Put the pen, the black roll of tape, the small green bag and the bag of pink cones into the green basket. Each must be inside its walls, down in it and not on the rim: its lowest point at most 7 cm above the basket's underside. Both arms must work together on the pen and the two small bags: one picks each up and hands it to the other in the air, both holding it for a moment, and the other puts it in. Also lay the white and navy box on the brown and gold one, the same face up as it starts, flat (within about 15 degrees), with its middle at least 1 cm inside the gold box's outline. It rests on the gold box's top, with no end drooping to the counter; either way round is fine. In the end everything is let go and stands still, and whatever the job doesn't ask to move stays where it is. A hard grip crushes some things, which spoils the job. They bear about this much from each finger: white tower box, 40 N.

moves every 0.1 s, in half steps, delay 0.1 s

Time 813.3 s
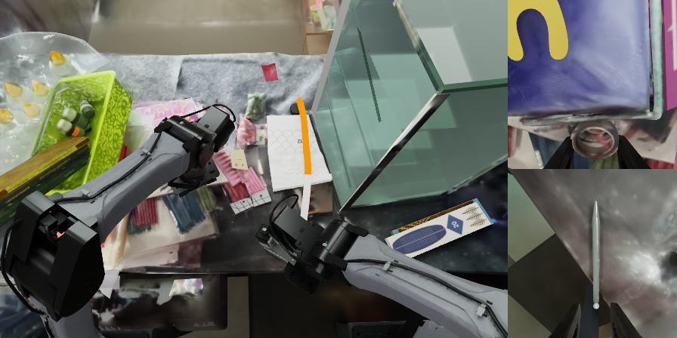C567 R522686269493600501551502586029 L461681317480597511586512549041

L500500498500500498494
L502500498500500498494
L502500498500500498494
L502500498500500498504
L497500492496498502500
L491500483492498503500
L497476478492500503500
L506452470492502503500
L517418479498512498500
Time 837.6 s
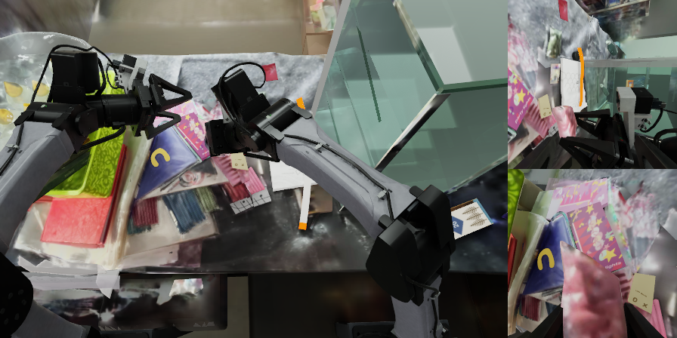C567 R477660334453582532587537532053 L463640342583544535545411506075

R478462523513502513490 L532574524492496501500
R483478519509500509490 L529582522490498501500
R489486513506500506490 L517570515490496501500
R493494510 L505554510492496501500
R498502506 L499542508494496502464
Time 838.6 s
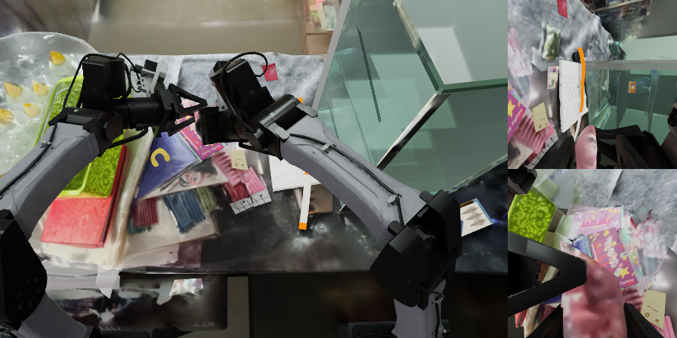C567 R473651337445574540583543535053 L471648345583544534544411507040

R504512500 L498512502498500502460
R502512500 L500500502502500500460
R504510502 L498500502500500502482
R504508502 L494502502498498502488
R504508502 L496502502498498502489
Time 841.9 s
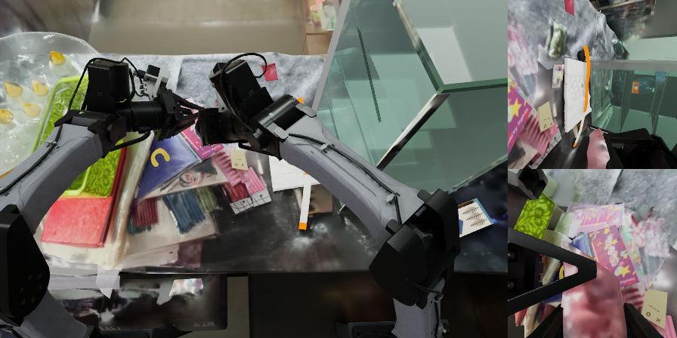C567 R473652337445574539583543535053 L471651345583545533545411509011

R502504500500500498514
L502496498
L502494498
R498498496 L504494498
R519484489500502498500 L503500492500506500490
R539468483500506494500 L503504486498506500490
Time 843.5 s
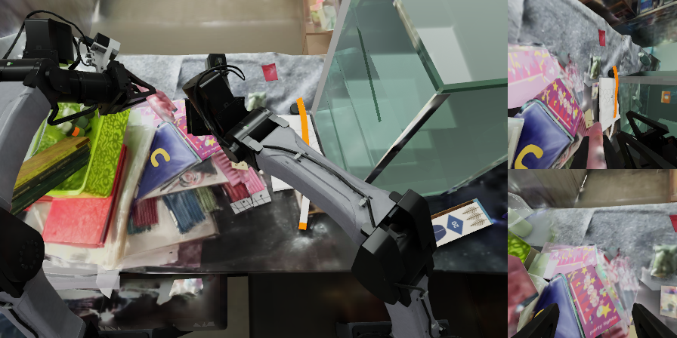C567 R473650349468565569595523522069 L445644354567564538567426505011

R597608585496544464500 L350470458513508549490
R524550558501520488500 L377496476509516541490
R501514542502510500500 L392534495502516528490
R508508537502510504500 L397572509493514520490
R509506519500508502500 L427588509487512511490
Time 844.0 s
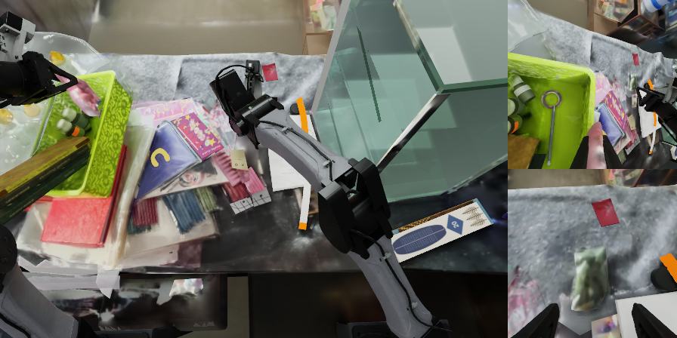C567 R498680371513572569599493489069 L406635353543574552586449500011

R515506509498508500500 L454574505487512507490
R516500503498508500500 L478540495492510503490
R512494505500508502500 L491516491496508504490
R512492505502508502500 L497512486494506502490
R512494505502508502500 L499516484492504499490
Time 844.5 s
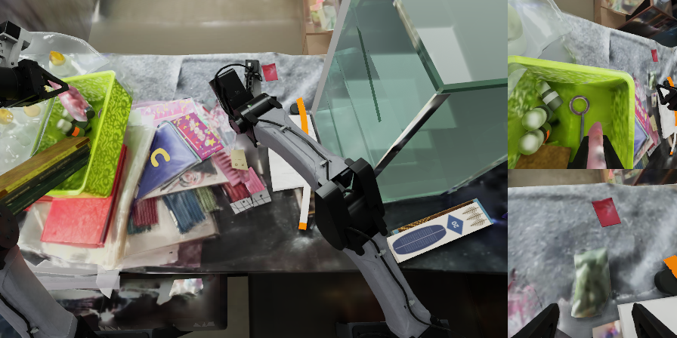C567 R499682372514572568599492489069 L398643356542577549588453498011

R512496505500506502500 L499516486492502499490
R510496505 L499518486492502499490
R506496502 L499518488492502499490
R502500500 L499516490492502497490
L498514494494500498490
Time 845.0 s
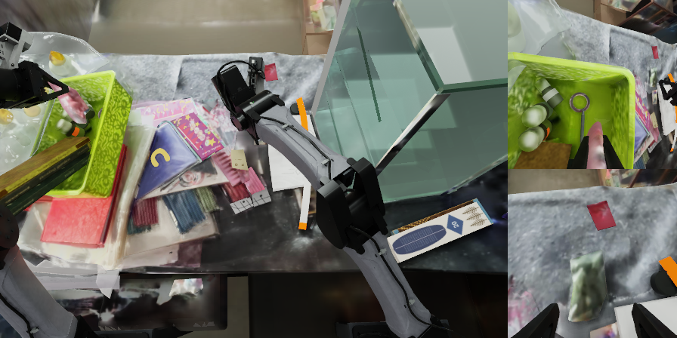C567 R500681373515572568599493485069 L398644355542578547588453497011

L498508498
hold
hold
hold
R493516510502494500500 L508518499494504500490
R491532521504490502500 L516538495484506501490
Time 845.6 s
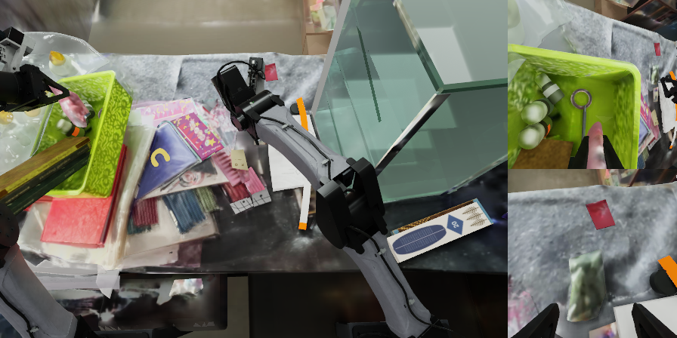C567 R500681373515572567599493485069 L398646354543578545588453499011

R492548526504488500500 L524560508482510503490
R496562528500488500500 L529574518482512503490
R499558522498490500500 L535568518486512503490
R497546518498490502500 L537558514490510501490
R491526515502492504500 L532542502492508501490
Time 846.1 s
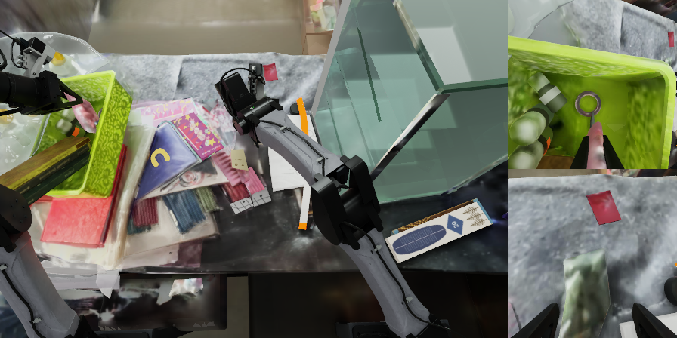C567 R501690376516572567599491487069 L400657357544582536588453499011

R487514517504492506500 L526536494494504500490
R487516515504492506500 L523532491494504500490
R489524513502492504500 L516518497
R491518511502492504500 L514498505504502504526
R491512509500494504500 L514498505504502504526
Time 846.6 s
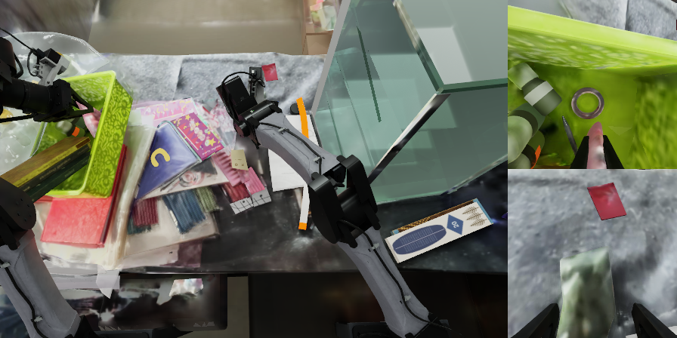C567 R501693377515572568599491488069 L402663356546583530587451500013

R491510507500494504500 L514496505504502504520
R491508507500494504500 L514492505504502502500
R494508506500494504500 L512488505
R494508506500494504500 L508486505
R494508506500494504500 L502486502
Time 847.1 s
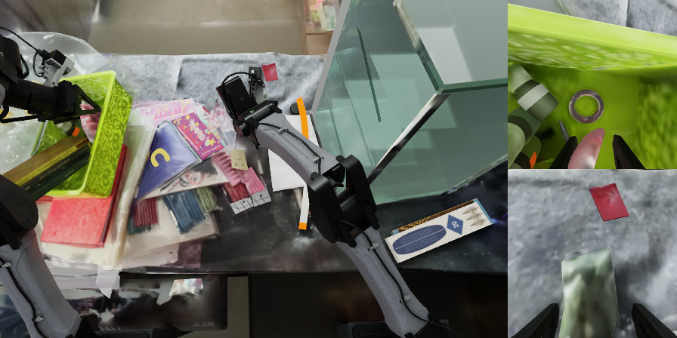C567 R500693378514571569599492488069 L404665356546584529588452499035

R496508504 L500486500
R498508500 L500486500
R500508498 L500488500
R500508496 L500492500
R503506492
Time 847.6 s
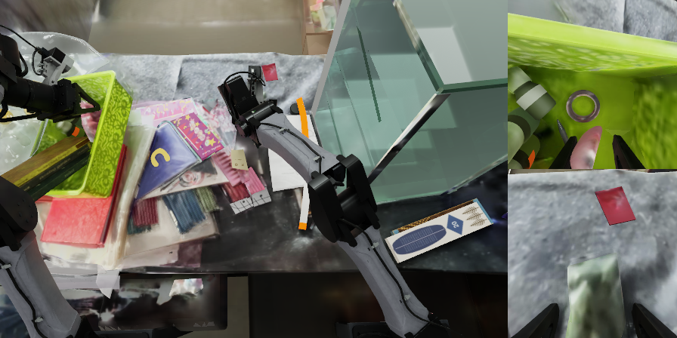C567 R499694379511571570599494490069 L404663356545584530588453498035

R505506492
R505506492
R505506490494500498500
R505506490494500496500
R505506490494500498500
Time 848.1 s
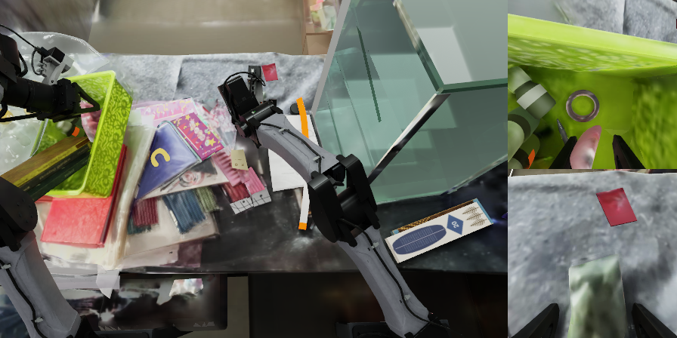C567 R499694380510570570599495490069 L404663356545584531588453499035

R507508486492500495500 L494488496504500500500
R507508484490500495500 L489474491506498498500
R507508486490500495463 L477448484510494497500
R507508486492500495463 L467426482514488495500
R511508485490500493480 L476408476515480489540
R513510483490502493486 L490400473515476485540
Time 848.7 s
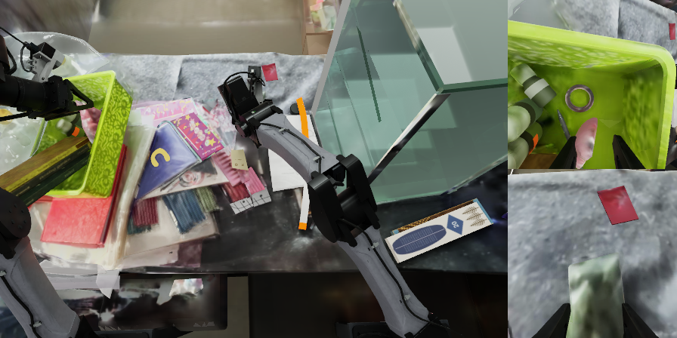C567 R499694379510571570599495491047 L403658354544583534588453498035

R510486477490500493487 L534410478509476479523
R508460470490500495487 L569422483506478474500
R493426457492494503490 L593444488500482468500
R473392450497490514490 L615458494496488464500
R445364430500480530490 L618470498497494458500
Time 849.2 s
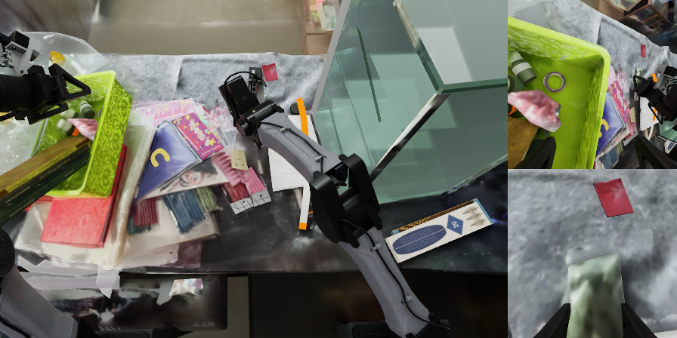C567 R500693375511575566599492492045 L411639347546576545582444509075

R419340420505472544490 L616476500495496456500
R392322407508466557490 L614488500495500454500
R372310407514464567490 L614492502495504452500
R370314411515464569490 L614498500495506452500
R377324414515466569490 L612500501493508451500
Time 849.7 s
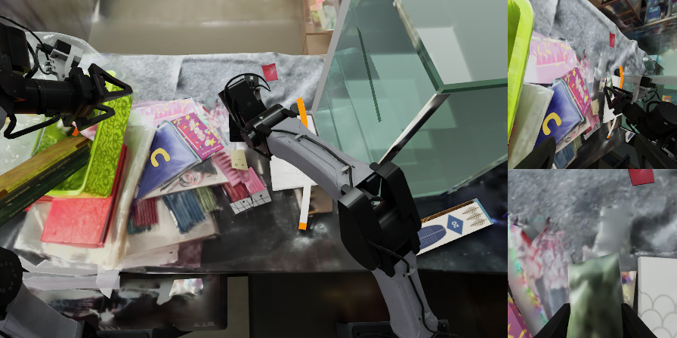C567 R492678354487582556599509509045 L434638344564566540566427514075

R393340425514470563490 L602500501495510456500
R402350435514474559490 L594498500497510460500
R419364455517482549490 L578498497498508466500
R430376467517486543490 L568496497498508470500
R447390486518492535490 L550490503504504476500
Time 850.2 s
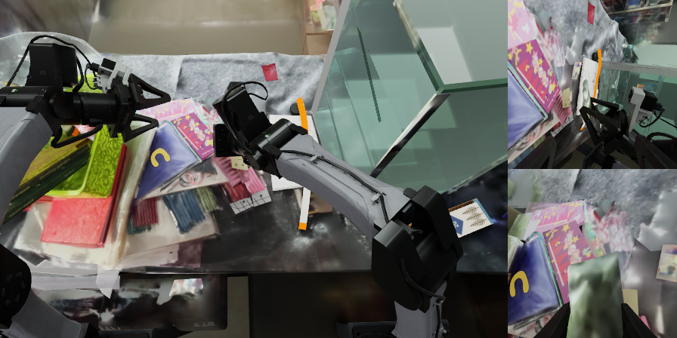C567 R480665338461577550592531524045 L453643341579553532549415519075

R456398499518496531490 L537488511505502480500
R463404508518498527490 L537494516507502486500
R465404508518500525490 L543502521507502490500
R467404508520500525490 L551512521507504492500
R467404510520500525490 L553526524504502494500
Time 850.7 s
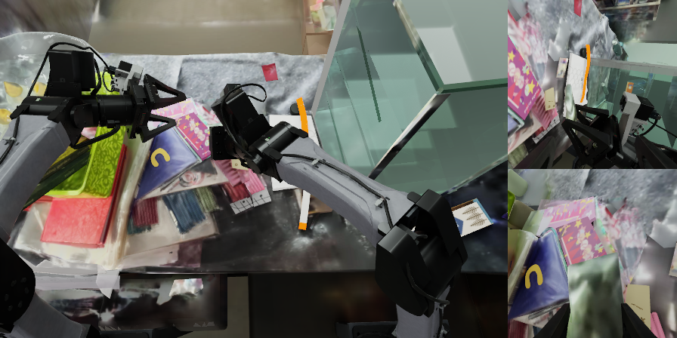C567 R478664336457576548590535526045 L461643342583546532543411518075

R469410510518500523490 L548542527
R475434508515500517490 L544556531
R483464509509500511490 L538568531498498502500
R489484509504500504490 L532574528494500504500
R495492508 L518564525494498504500
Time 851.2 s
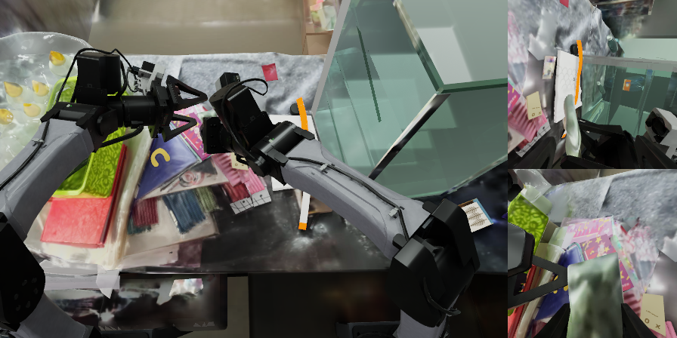C567 R474653337450568554586542529045 L471645343585543530541410515075

R498496506 L509550523
R502508502 L501536520500496502464
R502514500 L501534518500498502464
R502514500 L501536516500498502481
R502514500 L499536516
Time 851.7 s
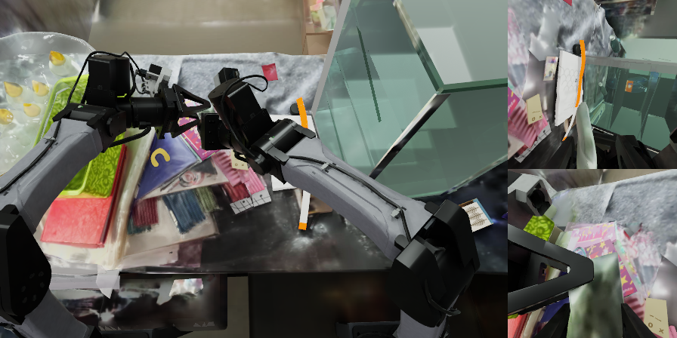C567 R473650338448566555586543529045 L473648344585544530541410516040

R502514500 L499534512
R502512500 L499526508
R502512500 L500512504498500502460
R502512500 L500500502500500500460
R502508502 L498500502500500502482
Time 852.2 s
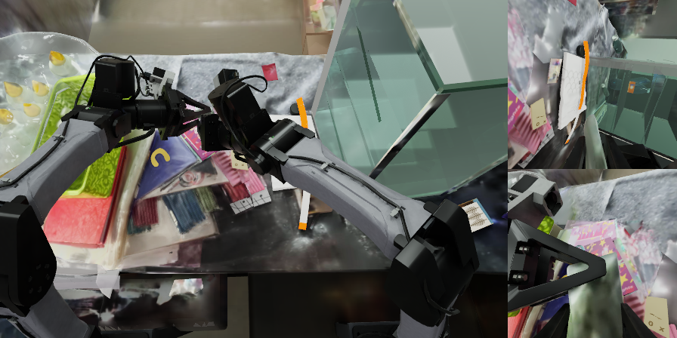C567 R473651337448567554585543530045 L473652346585544529541410517019

R498496500 L496496500502502500491
R498496500 L498494500504502500491
R496496500 L498496500502502500491
R496496498 L498496500
R496496498 L498496500
R496496498 L498494500
R496496498 L498494500
R496496498 L498496500
R496496498 L498496500
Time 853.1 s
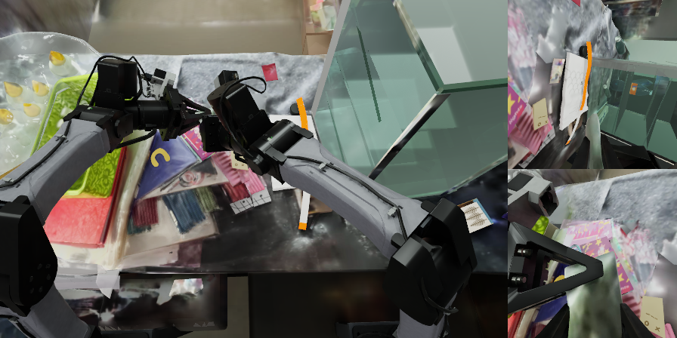C567 R474653338450568554587540529043 L474653346584546530542411519009

R496496500 L498496502
R498496500 L500496502
R498496500 L500496502
R498496500 L500494502
R498496500 L500496502
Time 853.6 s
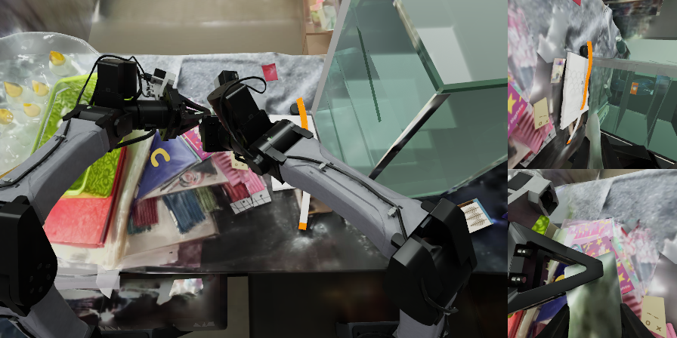C567 R474653338450568554587541529043 L474653345584546529543411518009

R498496500 L500496502
R498496500 L500496502
R498496500 L500496502
R498496500 L500496502
R498496500 L500496502
R498496500 L500496502
L500496502
L502496502
L500496502
L500496502
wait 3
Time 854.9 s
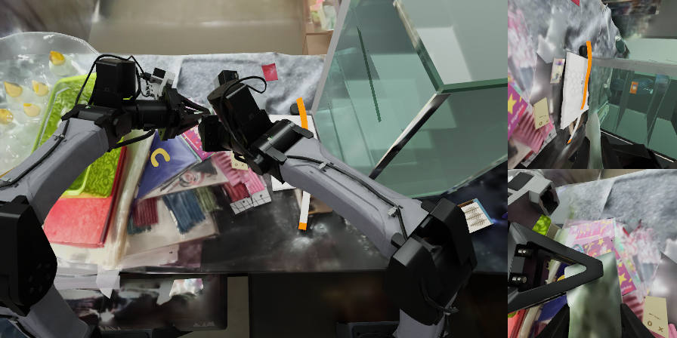C567 R473652338449567554586542529043 L473653345584546529542411517009

hold
R504502502
hold
R504502500502502498517
R504502500502502498517
R504502500502502498513
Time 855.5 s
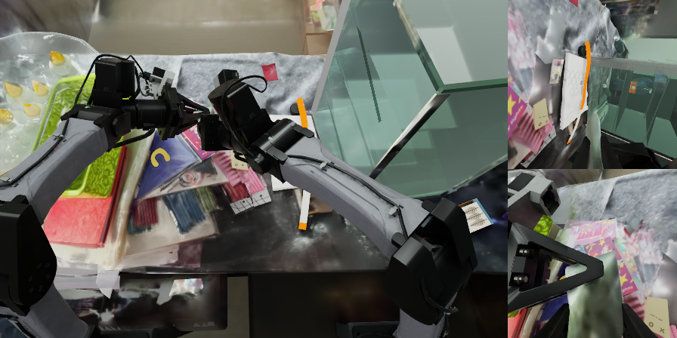C567 R473652338448567553585543529046 L473652346584545529542411517009

R510506501502504494500 L502504496
R512508501500504494500 L502506496
R512508501500504494500 L502506496
R529498480499504490500 L503510490496500502492
R549488461495502486500 L501514484494502504492
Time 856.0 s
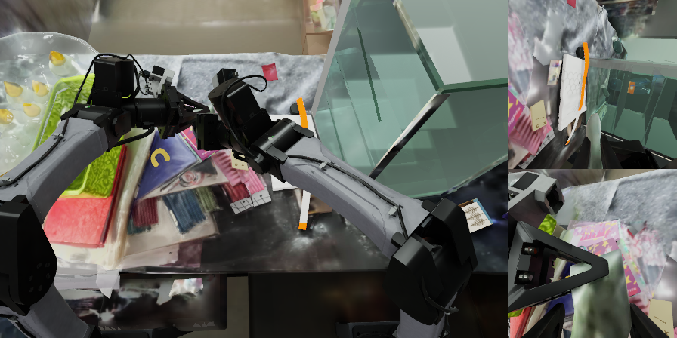C567 R472651338447566553584544530058 L473652346585544530541410516008

R581474433494500476500 L482520499489504507492
R604466413494496468500 L463526514487504511492
R625476398495494456500 L424514533495504522492
R635494393492490445500 L383506538500500530492
R625512400492490443500 L355486506505498542492
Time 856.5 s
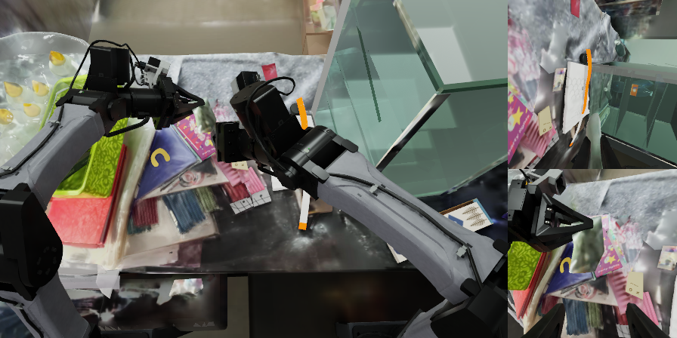C567 R486640325451570553587537532058 L468651353583547530545412515008

R612524409490490445500 L346480472507498553492
R589532428489492453500 L348480442504500558492
R570532443491492461500 L348466430506502563492
R549532461492494469500 L346446430514504563492
R536534472494496476500 L346428430520506563492
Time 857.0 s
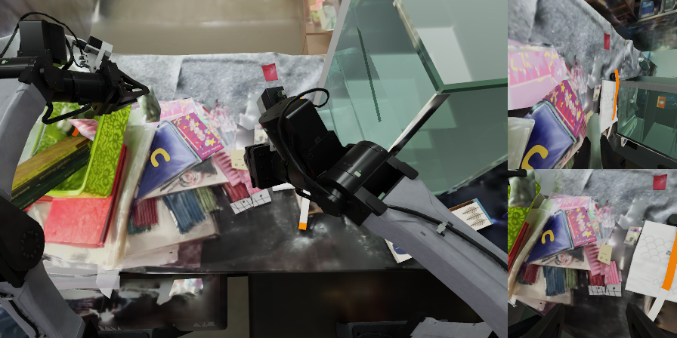C567 R500636313462577551591522535058 L441647356568563538564424512008

R525532482493498480500 L347448446520508557492
R521530485493498482500 L350474462515510551493
R519526485495498484500 L373518480505512538492
R519524487495498484500 L396554495496514528493
R515522489495498486500 L432580501487514519493
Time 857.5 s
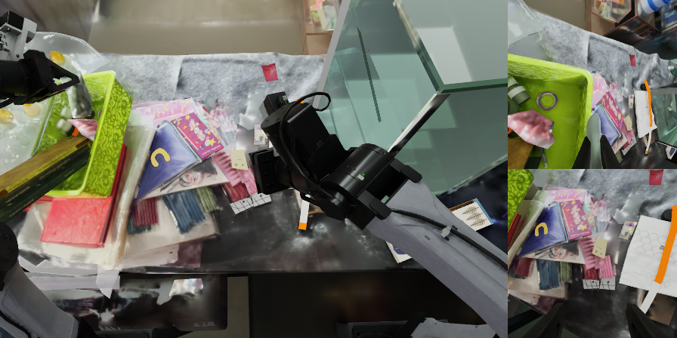C567 R503637311466580549592517536058 L408634354545572552585447500008

R513518493497500490500 L452580499483512513493
R506512496496500494500 L477548486487508509493
R502508498 L487520479491506507493
R500504500 L494508476492504505493
R498502502 L496508476492502503493
